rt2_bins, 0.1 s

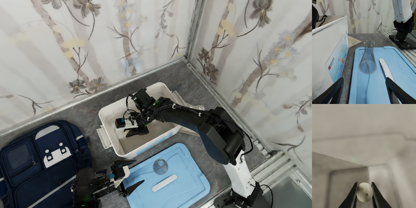R 439 -27 68, 8 73 -68, 99 -10 1, 26. L 266 7 95, -6 -98 -20, -100 6 2, 78. Camera 145 -9 787, 44 -24 -87, -48 -88 0

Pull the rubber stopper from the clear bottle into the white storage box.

0 128 128 125 128 129 128 204 128 132 135 130 128 130 48
